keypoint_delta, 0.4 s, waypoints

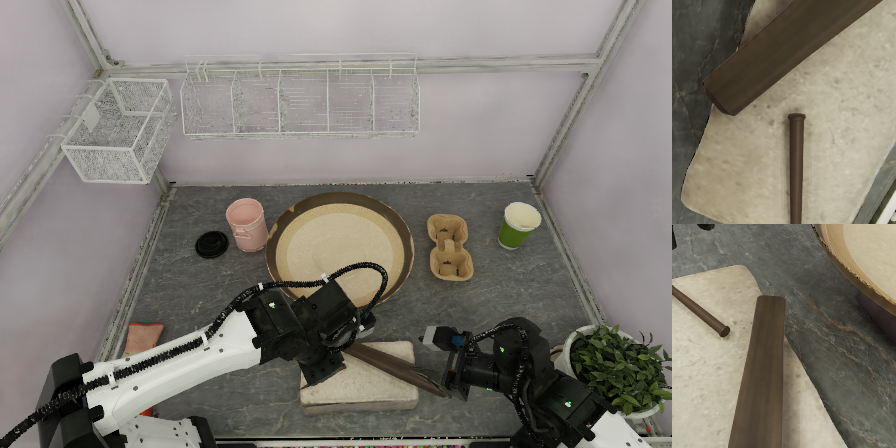R 143 715 268, -81 43 39, 39 -9 92, 56. L -28 717 265, 26 95 16, 45 3 -89, 28. Camera 877, -1 78 63, 100 2 0

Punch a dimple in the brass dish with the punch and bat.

R496512487503506507513504512 L502499500492501499497502492
